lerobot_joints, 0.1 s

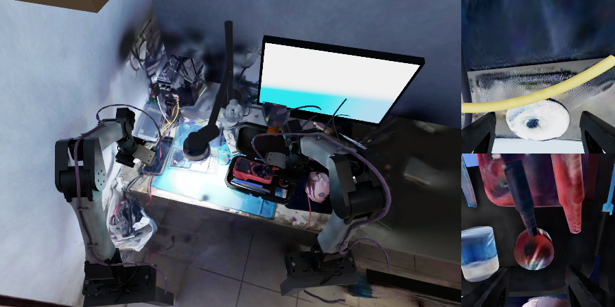R joints 9 99 59 -48 -3 -58, 291 -257 60, 3 6 -100, 92 -40 1, 42. L joints -2 128 90 -45 -6 110, 446 314 17, 14 10 -99, -92 37 -9, 63. Camera -136 -35 937, 53 -3 -85, -8 -100 -2
{"right_j1.pos": 8.5, "right_j2.pos": 98.6, "right_j3.pos": 58.9, "right_j4.pos": -48.0, "right_j5.pos": -3.1, "right_j6.pos": -58.0, "right_grip.pos": 47, "left_j1.pos": -1.6, "left_j2.pos": 128.1, "left_j3.pos": 90.2, "left_j4.pos": -44.6, "left_j5.pos": -6.1, "left_j6.pos": 110.5, "left_grip.pos": 71}

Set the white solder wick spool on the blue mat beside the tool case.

{"right_j1.pos": 8.5, "right_j2.pos": 98.6, "right_j3.pos": 58.9, "right_j4.pos": -48.1, "right_j5.pos": -3.1, "right_j6.pos": -58.0, "right_grip.pos": 46, "left_j1.pos": -1.6, "left_j2.pos": 128.1, "left_j3.pos": 90.2, "left_j4.pos": -44.6, "left_j5.pos": -6.1, "left_j6.pos": 110.5, "left_grip.pos": 71}
